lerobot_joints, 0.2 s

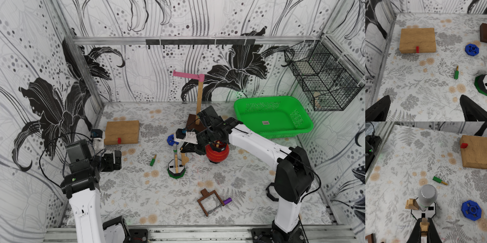R joints 38 107 92 -42 -38 -46, 297 63 190, -5 74 -67, 100 9 3, 10. L joints 22 48 54 -51 17 15, 245 357 240, 74 0 -67, 0 -100 0, 91. Camera -143 68 919, 63 0 -78, -1 -100 0
{"right_j1.pos": 38.0, "right_j2.pos": 107.2, "right_j3.pos": 91.6, "right_j4.pos": -41.6, "right_j5.pos": -38.2, "right_j6.pos": -45.9, "right_grip.pos": 11, "left_j1.pos": 21.8, "left_j2.pos": 48.5, "left_j3.pos": 53.8, "left_j4.pos": -50.8, "left_j5.pos": 17.5, "left_j6.pos": 15.0, "left_grip.pos": 100}

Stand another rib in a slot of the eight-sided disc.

{"right_j1.pos": 38.3, "right_j2.pos": 107.4, "right_j3.pos": 92.2, "right_j4.pos": -41.0, "right_j5.pos": -40.0, "right_j6.pos": -45.5, "right_grip.pos": 0, "left_j1.pos": 21.8, "left_j2.pos": 48.5, "left_j3.pos": 53.8, "left_j4.pos": -50.8, "left_j5.pos": 17.5, "left_j6.pos": 15.0, "left_grip.pos": 99}
